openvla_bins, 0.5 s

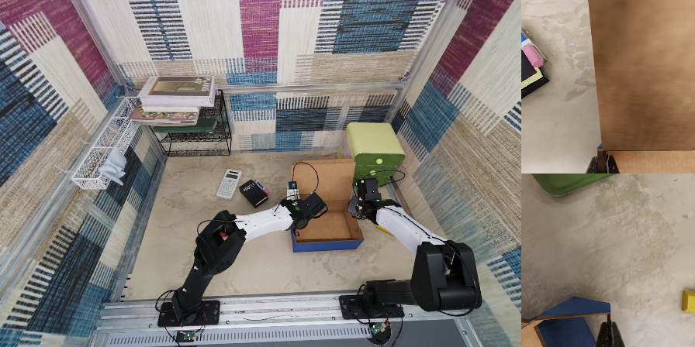R 400 139 892, 26 13 96, 89 34 -29, 2. L 122 140 902, -2 -6 100, 100 -5 1, 5. Camera 883, -3 -63 -78

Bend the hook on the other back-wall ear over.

122 125 129 130 118 126 66 129 129 127 128 128 128 0
